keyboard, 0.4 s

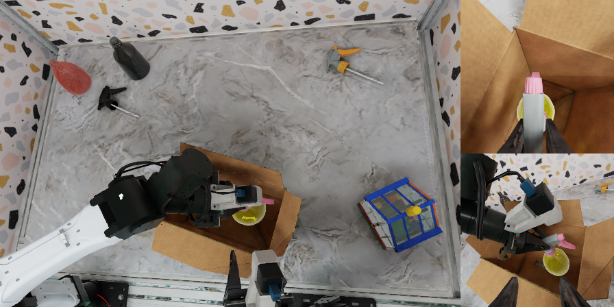R -71 564 -20, -22 40 89, 94 34 8, 44. L -96 654 84, 63 78 3, 2 2 -100, 20. Camera 844, -17 95 27, 98 17 0

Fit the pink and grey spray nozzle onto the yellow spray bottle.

L> a1 f2 s5 i4 x20
